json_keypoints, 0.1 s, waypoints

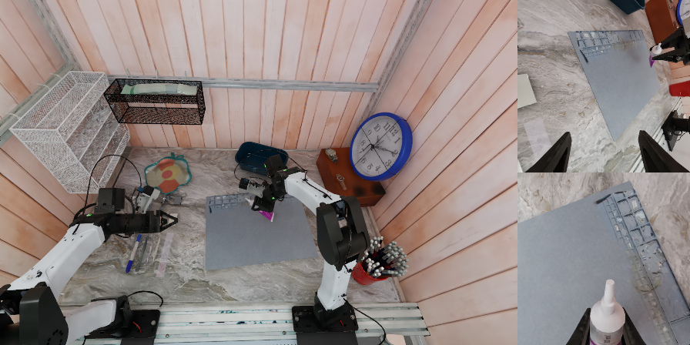R 360 -92 102, 10 51 -86, 97 -26 -4, 26. L 272 200 145, 38 -69 -61, -29 -72 63, 65. Camera -105 -59 853, 64 -5 -77, -3 -100 4
{"right": {"points": [348.0, -152.4, 204.9, 337.9, -85.8, 103.0, 382.3, -97.6, 101.3]}, "left": {"points": [226.8, 283.6, 219.0, 260.1, 169.8, 172.5, 284.5, 231.1, 118.3]}}

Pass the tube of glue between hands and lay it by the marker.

{"right": {"points": [329.6, -144.4, 235.9, 335.5, -44.6, 166.6, 372.2, -59.5, 159.9]}, "left": {"points": [252.0, 253.0, 209.9, 265.4, 126.4, 203.3, 315.4, 163.9, 144.3]}}
